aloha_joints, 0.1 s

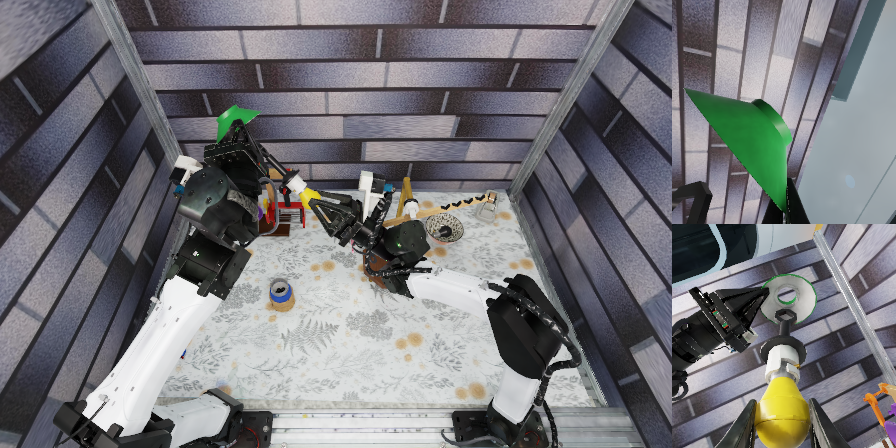R joints 43 105 71 68 -25 43, 328 97 411, 26 82 50, 92 -5 -40, 38. L joints -27 70 85 3 -32 -94, 361 220 555, 96 11 27, -29 21 93, 3. Camera -120 59 893, 63 0 -78, 0 -100 0
[-0.469, 1.218, 1.488, 0.061, -0.555, -1.647, 0.03, 0.753, 1.830, 1.235, 1.181, -0.441, 0.745, 0.40]

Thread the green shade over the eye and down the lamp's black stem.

[-0.543, 1.201, 1.420, 0.170, -0.622, -1.703, 0.00, 0.753, 1.827, 1.235, 1.177, -0.440, 0.747, 0.00]
